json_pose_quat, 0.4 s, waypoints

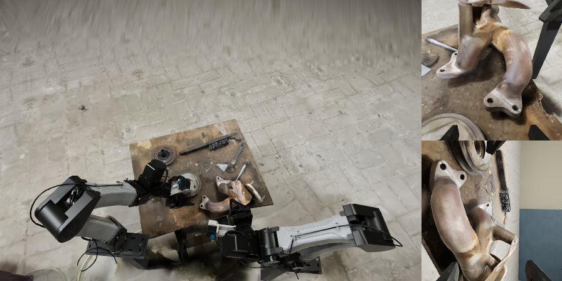R 125 -90 115, 84 35 -41, 44 0 90, 64. L 183 61 70, 11 -85 -51, -99 -5 -12, 66. Camera -190 -24 977, 57 3 -82, 7 -100 2
{"right": {"position": [0.125, -0.090, 0.115], "rotation": [0.260, 0.524, 0.657, 0.476], "gripper": 0.064}, "left": {"position": [0.183, 0.061, 0.070], "rotation": [0.301, 0.609, -0.618, 0.394], "gripper": 0.066}}

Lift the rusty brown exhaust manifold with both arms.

{"right": {"position": [0.114, -0.093, 0.088], "rotation": [0.299, 0.454, 0.676, 0.498], "gripper": 0.063}, "left": {"position": [0.163, 0.038, 0.066], "rotation": [0.304, 0.503, -0.668, 0.456], "gripper": 0.065}}
